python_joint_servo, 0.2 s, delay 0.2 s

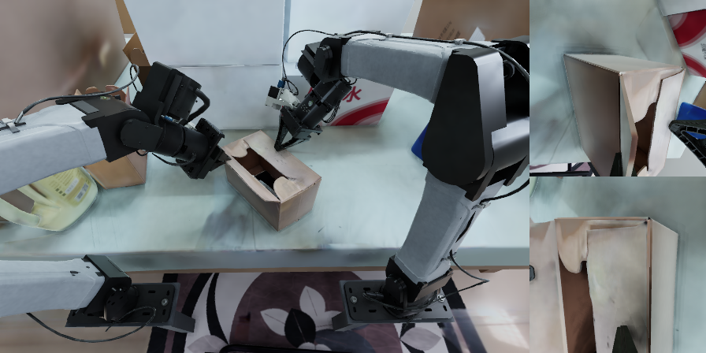R joints 21 106 89 -67 -38 -12, 304 -50 153, -15 60 -78, 53 -62 -58, 0. L joints -34 71 54 -36 9 -79, 258 69 169, 41 -48 -78, 51 -59 63, 2. Camera -87 -17 557, 60 0 -80, -1 -100 -1
right.servo_j([0.370, 1.857, 1.552, -1.166, -0.663, -0.209])
right.gripper.move(0.000)
left.servo_j([-0.602, 1.238, 0.945, -0.621, 0.164, -1.373])
left.gripper.move(0.002)

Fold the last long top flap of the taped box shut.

right.servo_j([0.399, 1.859, 1.533, -1.172, -0.653, -0.205])
left.servo_j([-0.615, 1.283, 1.043, -0.671, 0.157, -1.385])
left.gripper.move(0.036)
